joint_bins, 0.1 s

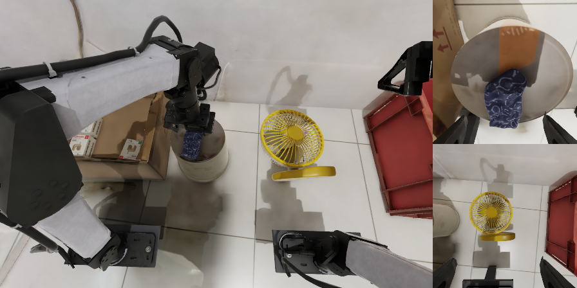R joints -14 77 100 -85 -5 -12, 271 -309 481, 48 -1 -88, -1 -100 1, 92. L joints -30 111 85 -66 1 -24, 305 82 241, -2 0 -100, -10 -100 0, 81. Camera 49 -1 724, 41 2 -91, 3 -100 -1

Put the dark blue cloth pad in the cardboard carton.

128 128 128 128 128 128 255 127 126 121 135 128 129 228
